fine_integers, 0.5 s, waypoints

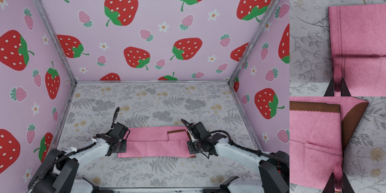R 236 -196 38, 35 7 -94, 21 -98 1, 12. L 241 199 32, 35 -2 -94, -1 -100 2, 11. Camera -127 62 909, 63 0 -77, -1 -100 0
23581,-19640,3795,-30436,-3179,-5550,1155,24080,19938,3183,30693,-157,5551,1122

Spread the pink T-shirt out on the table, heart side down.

22922,-19938,3455,-30610,-3373,-5265,0,23405,20348,2697,31022,-225,5188,0
